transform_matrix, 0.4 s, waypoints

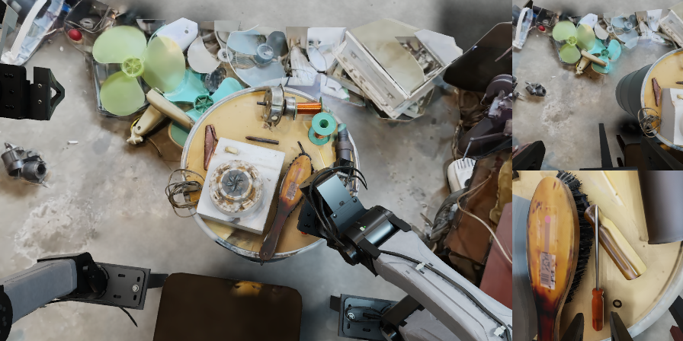R 186 -122 47, 26 20 -95, -12 -96 -23, 26. L 273 344 304, 45 -1 -89, 0 -100 2, 92. Camera 53 -21 822, 26 3 -97, 12 -99 0
right matrix: 0.959 -0.120 0.256 0.186 -0.174 -0.965 0.198 -0.122 0.223 -0.235 -0.946 0.047; gripper: 0.026
left matrix: 0.892 -0.001 0.452 0.273 0.006 -1.000 -0.014 0.344 0.452 0.015 -0.892 0.304; gripper: 0.092

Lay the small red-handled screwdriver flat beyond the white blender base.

right matrix: 0.959 -0.124 0.254 0.188 -0.178 -0.963 0.203 -0.120 0.220 -0.240 -0.946 0.043
